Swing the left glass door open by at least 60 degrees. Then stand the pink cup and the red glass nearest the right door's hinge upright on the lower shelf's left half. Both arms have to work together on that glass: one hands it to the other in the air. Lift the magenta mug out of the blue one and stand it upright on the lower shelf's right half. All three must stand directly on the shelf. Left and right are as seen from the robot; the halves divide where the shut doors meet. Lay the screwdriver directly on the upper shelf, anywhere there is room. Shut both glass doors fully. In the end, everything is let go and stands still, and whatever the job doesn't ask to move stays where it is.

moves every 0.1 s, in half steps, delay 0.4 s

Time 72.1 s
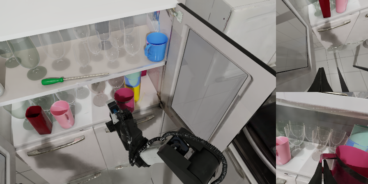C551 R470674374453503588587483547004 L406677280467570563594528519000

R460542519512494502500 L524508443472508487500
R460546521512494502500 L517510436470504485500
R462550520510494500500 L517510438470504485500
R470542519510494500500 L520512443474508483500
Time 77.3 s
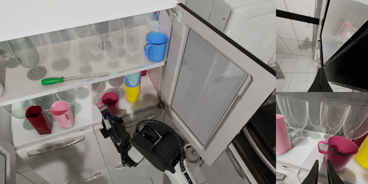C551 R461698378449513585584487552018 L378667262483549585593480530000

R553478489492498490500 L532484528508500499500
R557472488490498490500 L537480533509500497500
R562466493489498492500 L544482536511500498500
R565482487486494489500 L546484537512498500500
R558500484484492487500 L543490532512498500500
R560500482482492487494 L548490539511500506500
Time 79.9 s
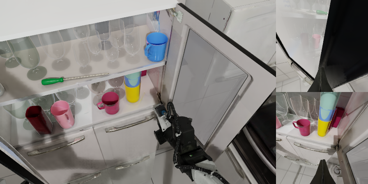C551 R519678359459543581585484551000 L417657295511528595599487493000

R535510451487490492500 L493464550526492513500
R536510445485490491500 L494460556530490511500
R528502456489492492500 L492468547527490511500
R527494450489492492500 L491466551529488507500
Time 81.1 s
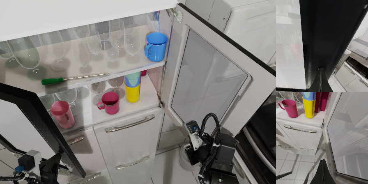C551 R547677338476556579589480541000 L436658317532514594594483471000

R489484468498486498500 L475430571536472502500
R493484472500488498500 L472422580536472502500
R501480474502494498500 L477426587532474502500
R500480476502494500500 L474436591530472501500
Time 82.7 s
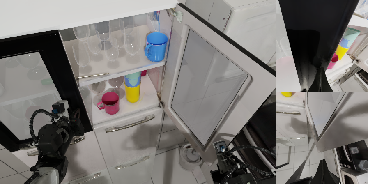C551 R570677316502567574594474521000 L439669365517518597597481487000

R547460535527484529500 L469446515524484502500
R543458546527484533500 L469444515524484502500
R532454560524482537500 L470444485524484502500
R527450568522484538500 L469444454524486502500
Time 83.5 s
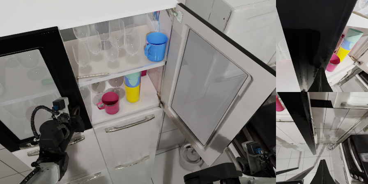C551 R585676319478558578595495531000 L438669367515517597597481488000

R498464544512500537500 L485468447514496500500
R492466535510502536500 L488472453514496500500
R486464532508502534500 L490478456512498500500
R486464534508500534500 L492480454510498500500
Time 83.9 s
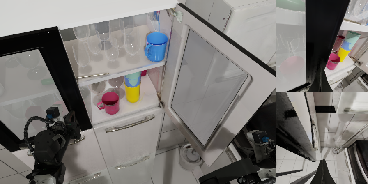C551 R587674326467554577593502537000 L435666359511513598598482491000

R487466530508502534500 L491476458512498500500
R489468527506504534500 L494478462510500500500
R490468525507504532500 L494488462508500501500
R490468525507502532500 L496490465506500501500
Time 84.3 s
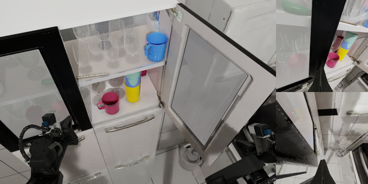C551 R586672332460550576591510541000 L434664353510512599598482493000

R490468525507502532500 L496492463
R492470523507502530500 L498494467
R493472517505504527500 L497500471
R494474513506504525500 L498502477
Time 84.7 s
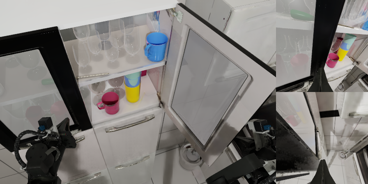C551 R584670334456548576590515542000 L433662349508509599598482493000

R496476511506504523500 L500504480
R496476510506504523500 L499504482
R496476510506504521500 L499502482
R495480507505502519500 L499502482
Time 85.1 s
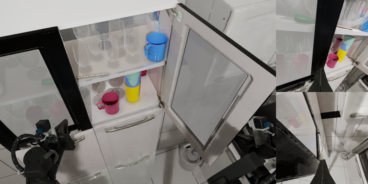C551 R583669336454547575589518543000 L432661347508508599598483494000

R491484505503502517500 L500498486
R493490503502502511500 L503492492506504501500
R494494501501500506500 L505490497506504501500
L504490499
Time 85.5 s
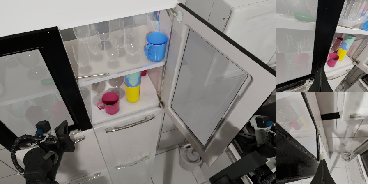C551 R584668337453544577588521542000 L432662346507509599598482494000

L502490500
L500492500
L500494500
hold
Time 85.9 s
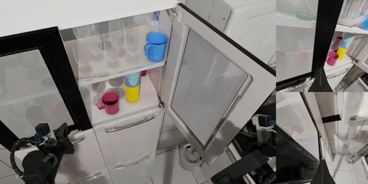C551 R583666338451540578587526541000 L432663345508509599598482493000

hold
hold
hold
hold
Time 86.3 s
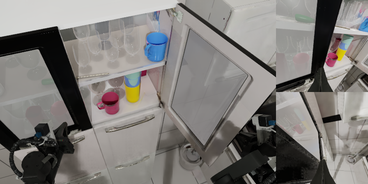C551 R582666338451540578587527541000 L432661345509507599598483492000

hold
R477494492498502502500
R452484485495506505500
R425480475492510509500
R411478466492514511500
R436490472492514511500
R434498472489514514500
R431506468489516514500
R434508470490514512500
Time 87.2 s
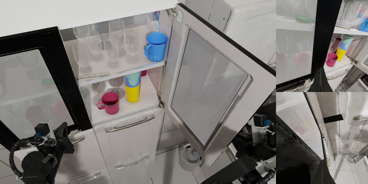C551 R576663336452540578588527540000 L432661345509506599598483492000

R428506469491510505500
R424510472492506501500
R439516477492506501500
R436512483498498498500
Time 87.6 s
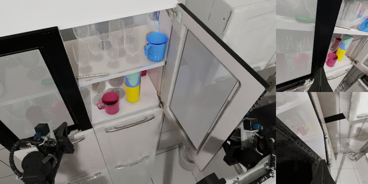C551 R566661331457541580590529534000 L432661345509506599598483492000

R437508491501494494500
R433506498505486493500
R440500506510486492500
R451494514510486500500
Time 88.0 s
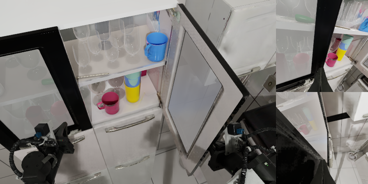C551 R555660328459543581591526533000 L432661345509506599598483492000

R460494521510486504500
R461490526511488504500
R459486527513488504500
R454480529517488507500
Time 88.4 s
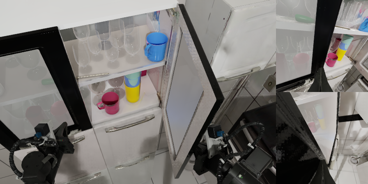C551 R541659325451542576587521544000 L432661345509506599598483492000

R456476533519490509500
R453472538522494512500
R450466540526496515500
R446460543527498519500
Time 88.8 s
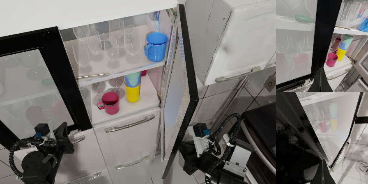C551 R529659325436538567577524559000 L432661345509506599598483492000

R443452547531502522500
R441448548532504526500
R440446552532508528500
R443446557529512530500
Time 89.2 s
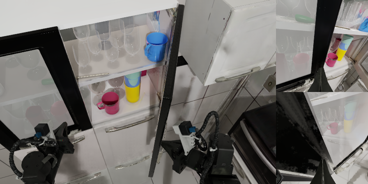C551 R516659325423533554563529572000 L432661345509506599598483492000

R445444557531514532500
R447442558531518534500
R450438556532520536500
R450434556532520538500
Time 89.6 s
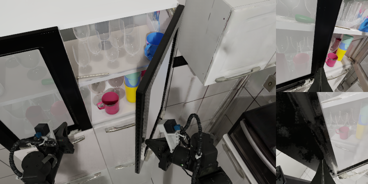C551 R503659326415525547553531579000 L432661345509506599598483492000

R453430559532522538500
R450432562530524538500
R448434566528526535500
R473428552527524533500
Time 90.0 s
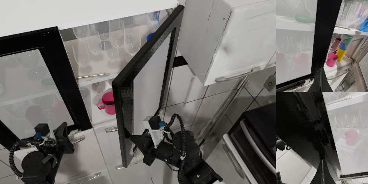C551 R492660330413519545549532581000 L432661345509506599598483492000

R476422557527526533500
R471414564525526533500
R465424563521524528500
R464432567518524525500
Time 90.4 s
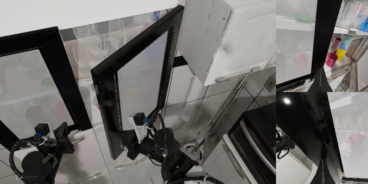C551 R480663337413515547549533581000 L432661345509507599598483492000

R465434573518526523500
R460440576517526521500
R461446583515526519500
R465448585515528519500
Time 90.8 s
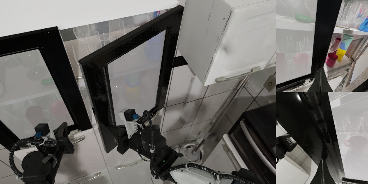C551 R472666344416514552553533578000 L432661345509507599598483492000

R474446577515526519500
R479446573515526519500
R481446574515526519500
R481446574515524519500
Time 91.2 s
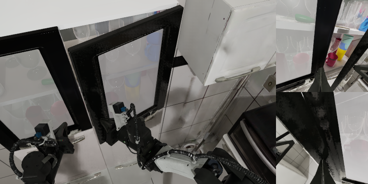C551 R464668352418516556558532575000 L432661345509507599598483492000

R485448573515522519500
R493446566515520521500
R499444565515518521500
R506444550515516519500
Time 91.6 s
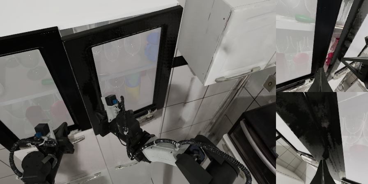C551 R457669362423517561563531571000 L432661345509507599598483492000

R515444539515516519500
R521446532515516519500
R521446532515516519500
R521444532515516519500
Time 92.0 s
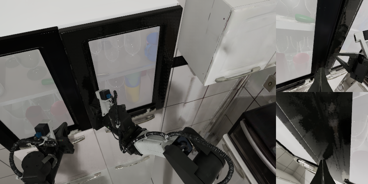C551 R452669368424516563565531570000 L432661345509507599598483492000

R521446532515516519500
R541446509515516519500
R561446488515514519500
R564446483515514517500
R564444460514508515500
R548442444514500515500
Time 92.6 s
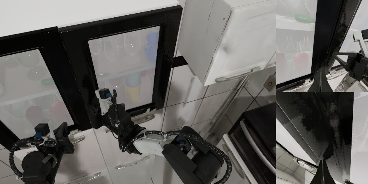C551 R451669369424516563564532570000 L432661345509507599598483492000

R548456437510498512500
R531464451508498510500
R524470457508496510500
R521476459507496507500
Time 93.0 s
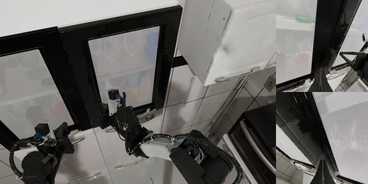C551 R459668370429513569569532565000 L432661345509507599598483492000

R524480455507496507500
R522474457507496507500
R519476463507496507500
R516480464507494507500
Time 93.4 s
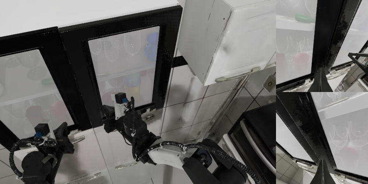C551 R466665364430510570569532565000 L432661345509507599598483492000

R514486464505494507500
R515486462505494505500
R512480464505494507500
R509480469505494507500
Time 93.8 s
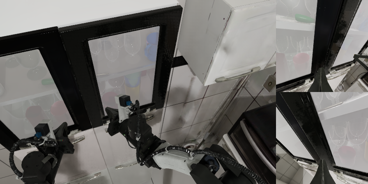C551 R469664362430509571569532565000 L432661345509507599598483492000

R505486472505494505500
R503494474503494505500
R503494474504494503500
R502492476503494505500
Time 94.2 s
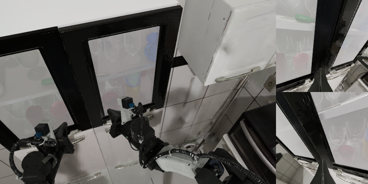C551 R471663359430508571569532565000 L432661345509507599598483492000

R500486480505494505500
R495484485505496505500
R494488489503496505500
R497492493
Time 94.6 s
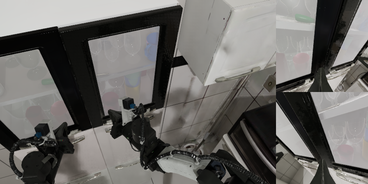C551 R472664359430509571569532565000 L432661345509507599598483492000

R500496498
hold
hold
hold
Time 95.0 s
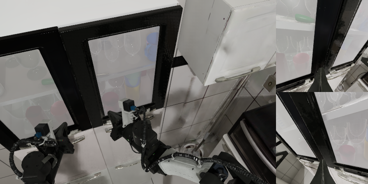C551 R471662357429507570568532566000 L432661345509507599598483492000

hold
R500502500500500498540 L500500500500500500540
R500502500500500498540 L500500500500500500540
R500502500500500498540 L500500500500500500540
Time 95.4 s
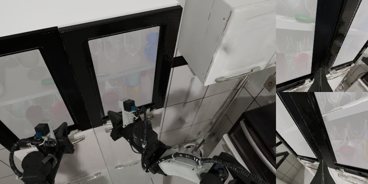C551 R471661356429505570567532567000 L432661345509507599598483492000

R500502500500500498540 L500500500500500500540
R500502500500500498540 L500500500500500500540
R500502500500500498527 L500500500500500500525
R500502500500500500512 L500500500500500500510
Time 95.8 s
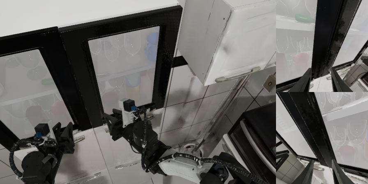C551 R471661356428505570567532567039 L432661345509507599598483492040

hold
hold
hold
hold
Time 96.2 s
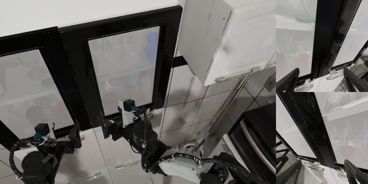C551 R471661356428505570567532567090 L432661345509507599598483492091

hold
hold
hold
hold
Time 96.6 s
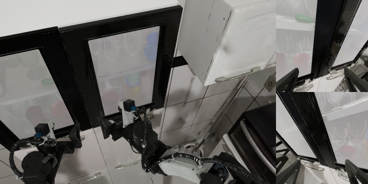C551 R471662356429506570567532567093 L432661345509507599598483492094

hold
hold
hold
hold
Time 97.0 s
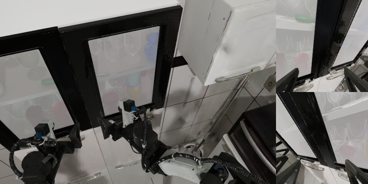C551 R471662356429506570567532566093 L432661345509507599598483492094

hold
hold
hold
hold
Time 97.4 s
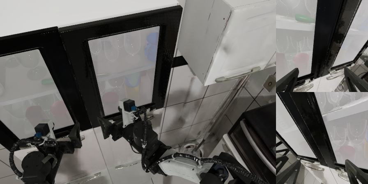C551 R471662356428505570567532567093 L432661345509507599598483492094

done
